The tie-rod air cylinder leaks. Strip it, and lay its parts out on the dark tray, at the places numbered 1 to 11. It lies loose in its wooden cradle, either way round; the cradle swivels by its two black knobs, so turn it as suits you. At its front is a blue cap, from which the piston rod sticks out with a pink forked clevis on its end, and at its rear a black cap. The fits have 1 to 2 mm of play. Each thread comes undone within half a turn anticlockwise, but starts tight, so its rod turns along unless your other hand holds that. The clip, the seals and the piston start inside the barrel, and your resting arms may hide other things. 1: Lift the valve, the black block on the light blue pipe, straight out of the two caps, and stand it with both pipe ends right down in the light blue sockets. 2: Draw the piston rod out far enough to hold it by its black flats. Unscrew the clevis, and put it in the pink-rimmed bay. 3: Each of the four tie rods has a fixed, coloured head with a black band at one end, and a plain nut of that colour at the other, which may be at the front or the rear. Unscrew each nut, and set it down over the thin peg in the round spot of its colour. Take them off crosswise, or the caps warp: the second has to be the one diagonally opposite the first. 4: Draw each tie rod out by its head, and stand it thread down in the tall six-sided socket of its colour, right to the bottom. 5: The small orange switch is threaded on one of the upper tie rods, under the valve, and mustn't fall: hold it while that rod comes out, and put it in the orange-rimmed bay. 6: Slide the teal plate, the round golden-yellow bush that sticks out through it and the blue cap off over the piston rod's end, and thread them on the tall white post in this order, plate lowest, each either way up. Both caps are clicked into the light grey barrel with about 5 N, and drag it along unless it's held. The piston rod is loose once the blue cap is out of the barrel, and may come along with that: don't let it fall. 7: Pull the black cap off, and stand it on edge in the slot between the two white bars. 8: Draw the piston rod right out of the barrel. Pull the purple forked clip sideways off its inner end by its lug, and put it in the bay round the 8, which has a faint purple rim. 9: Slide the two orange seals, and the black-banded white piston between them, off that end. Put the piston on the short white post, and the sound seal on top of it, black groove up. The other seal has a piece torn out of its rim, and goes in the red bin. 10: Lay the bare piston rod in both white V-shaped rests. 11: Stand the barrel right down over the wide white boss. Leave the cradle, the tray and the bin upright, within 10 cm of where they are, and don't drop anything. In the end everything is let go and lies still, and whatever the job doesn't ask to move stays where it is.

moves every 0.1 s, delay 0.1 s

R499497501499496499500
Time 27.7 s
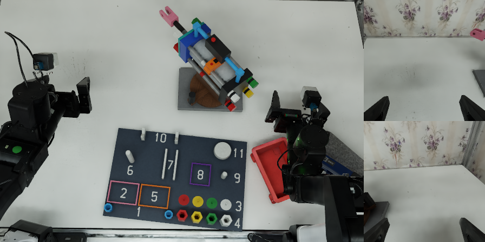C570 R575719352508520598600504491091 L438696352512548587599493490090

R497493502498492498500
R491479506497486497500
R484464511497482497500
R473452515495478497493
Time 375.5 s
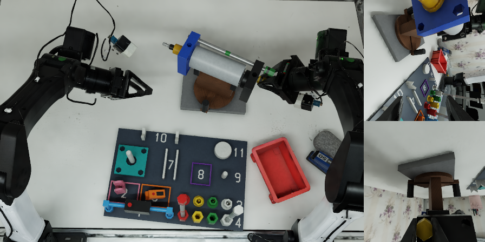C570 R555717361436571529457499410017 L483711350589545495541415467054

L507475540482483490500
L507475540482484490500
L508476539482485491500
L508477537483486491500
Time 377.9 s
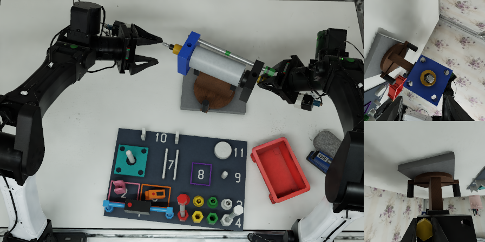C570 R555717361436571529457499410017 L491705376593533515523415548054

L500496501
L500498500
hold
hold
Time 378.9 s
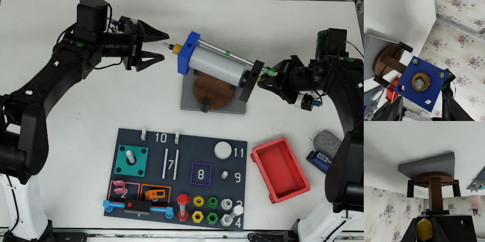C570 R555717361436571529457499410017 L495704377593533516523414546054

L499507501497499501500
L498506501497499501500
L498506501
L498506501
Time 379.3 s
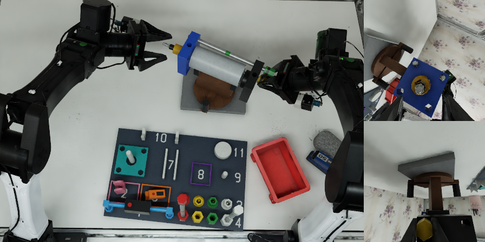C570 R555717361436571529457499410017 L496704378593534516523415547054

L500508501
L503509501
L505509501
L506507502
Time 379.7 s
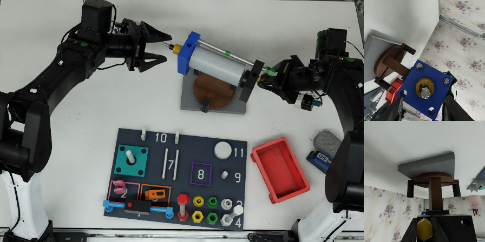C570 R555717361436571529457499410017 L496707378592535515523416549054

L508505502
L510503502
L511500503
L511497503
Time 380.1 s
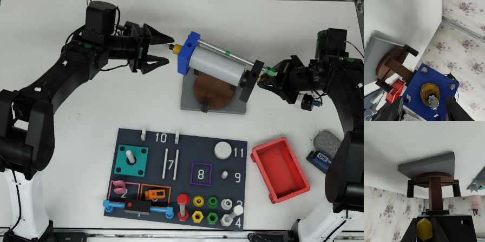C570 R555717361436571529457499410017 L498709378592536515524417550054

L511495504
L511494504
L508495503
L505497502
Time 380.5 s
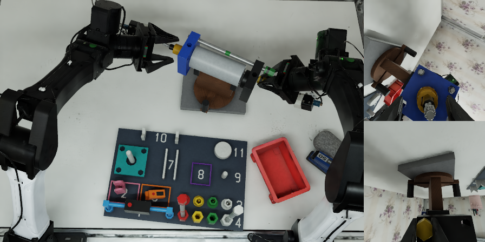C570 R555717361436571529457499410017 L501709378592535515524417550054

L503498501
L502498502
L502498501
L502498501
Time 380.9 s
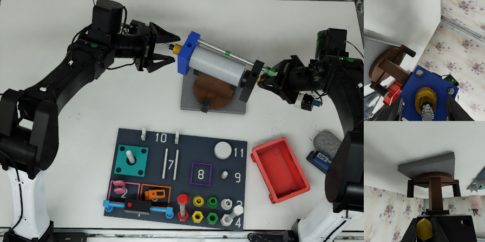C570 R555717361436571529457499410017 L501709379592535515524417550054

L502499501
L501499500501500500460
L500500500501500500460
L500500500500500500465
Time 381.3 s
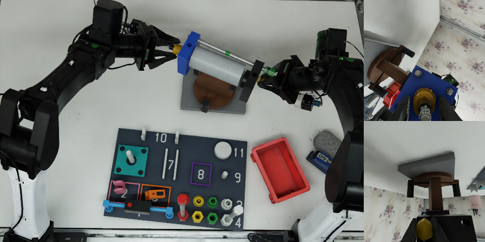C570 R555717361436571529457499410017 L502708379592535516524416549030

L500500500500500500476
L500500500500500500476
L500500500500500500476
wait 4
L497502501498500501490
L494503502496500502490
L492503503494500502490
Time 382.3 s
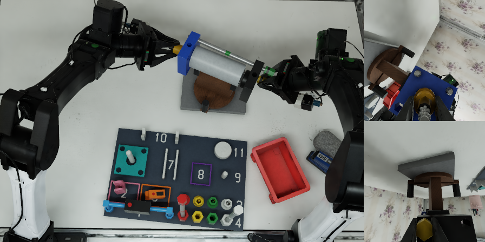C570 R555717361436571529457499410017 L502708379592535515524416549025

L492504502493500503490
L491504503492500503490
L488504504492500504490
L486504504496500502490
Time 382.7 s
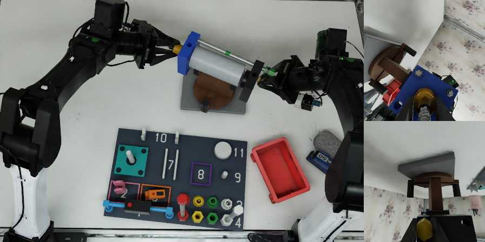C570 R555717361436571529457499410017 L502708379592538512526420554025

L484503505501499501490
L484502505504498499490
L486502504506499498490
L486500504507499498490
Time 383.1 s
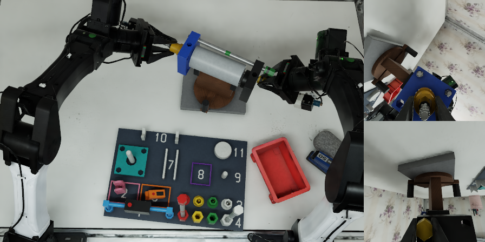C570 R555717361436571529457499410017 L500709380592538511526420554025

L485498504508498498490
L485498504506498500490
L487497503505497501490
L489496502503497502490
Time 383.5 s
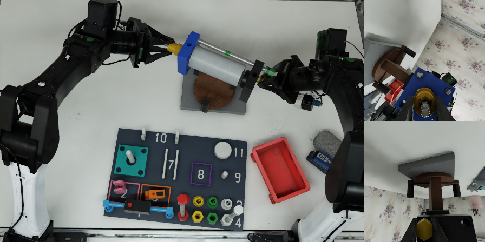C570 R555717361436571529457499410017 L498709381594533512524417550025

L491497501502497502490
L491497501502497502490
L491497501502497502490
L492497501502498502490
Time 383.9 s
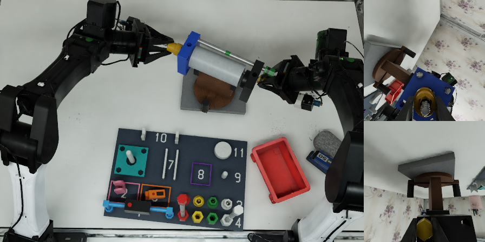C570 R555717361436571529457499410017 L498709381593533512523416549025

L494497501
L497498500
L500498498
L501498497
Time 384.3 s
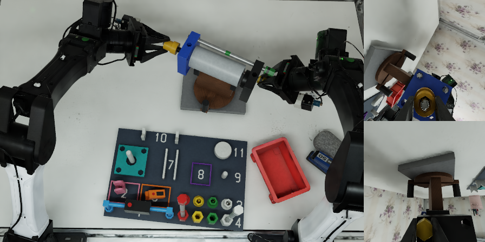C570 R555717361436571529457499410017 L496709382592535516524416548025

L501498498
L502498498
L502499498
L501498498
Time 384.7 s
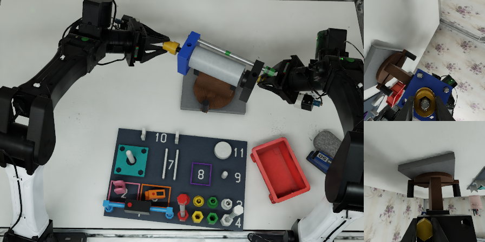C570 R555717361436571529457499410017 L495709382592535516524416548025

L501498498
L501498498
L502499499
L501499499
L501499499
L501499499
L501499499
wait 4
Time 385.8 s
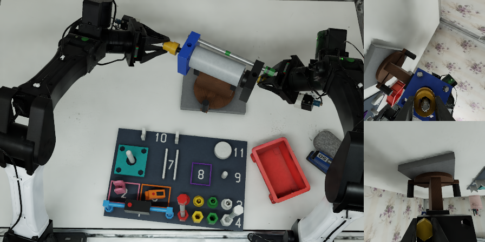C570 R555717361436571529457499410017 L495709382592535515524416548025

hold
L498502501
L495505503
L492505505
L488505506
L486505508
L485505509
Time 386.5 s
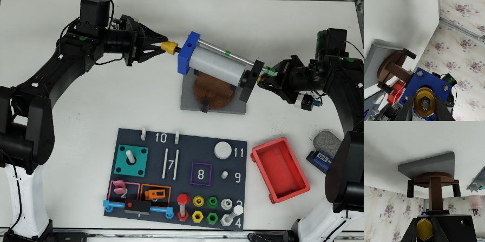C570 R555717361436571529457499410017 L494708382593535515524416548025

L486506509
L488507508
L488508508
L488510509
